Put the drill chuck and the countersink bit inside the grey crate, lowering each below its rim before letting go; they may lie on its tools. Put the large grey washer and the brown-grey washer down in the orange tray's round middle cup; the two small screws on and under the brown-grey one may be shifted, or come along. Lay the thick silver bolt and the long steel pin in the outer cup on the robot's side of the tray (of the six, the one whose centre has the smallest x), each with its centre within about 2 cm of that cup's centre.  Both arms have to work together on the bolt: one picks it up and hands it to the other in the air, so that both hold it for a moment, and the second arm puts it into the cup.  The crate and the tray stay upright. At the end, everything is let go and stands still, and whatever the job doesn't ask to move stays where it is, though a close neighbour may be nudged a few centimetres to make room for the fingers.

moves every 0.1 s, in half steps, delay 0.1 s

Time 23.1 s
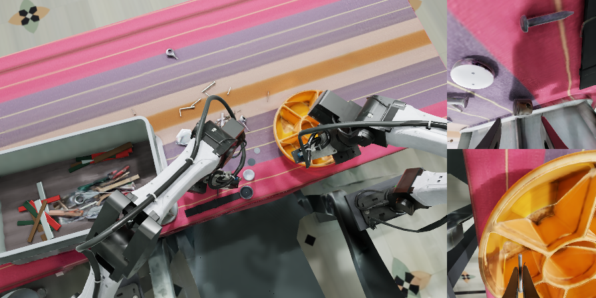C576 R564715308491599506462491592003 L474723289460591491487484402040

R499542493494502499497 L501516494499506502500
R501544492493502497497 L504508495
R501544492493502497497 L506504496
R501540492494502498497 L508502497
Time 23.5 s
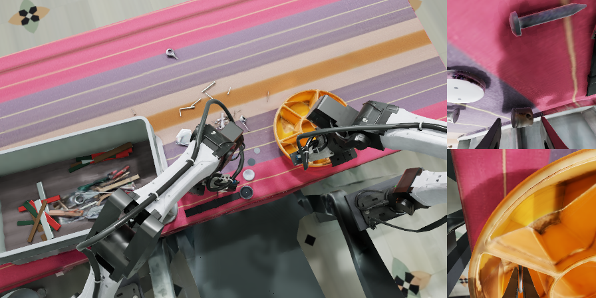C576 R564721308490599506462491592003 L473726289459591491485484403040

R501536492494502498497 L508502497
R501524492494502498497 L508502497
R501516494494502498497 L507502499
R498510495494502498497 L505502498
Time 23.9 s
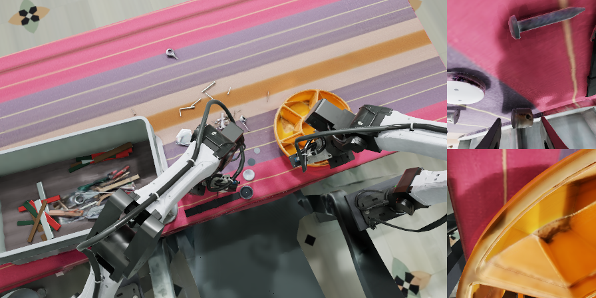C576 R564725308490599506462491592003 L473726289459591492484484403040

R498510495
R498510495
R498508495
R497506497
